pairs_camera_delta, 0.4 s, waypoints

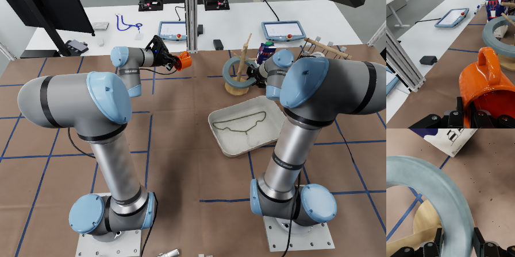R 315 -256 1129, -14 6 99, 66 75 5, 40. L -87 -341 1022, 62 -23 75, 52 83 -18, 10. Camera 940, -2 -51 -86

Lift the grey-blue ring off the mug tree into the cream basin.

R: position x=-1 y=-5 z=-6 rotation rx=+2.0 ry=+0.8 rz=+1.2 grip=-40 | L: position x=+0 y=+0 z=+0 rotation rx=+0.0 ry=+0.0 rz=+0.0 grip=-9
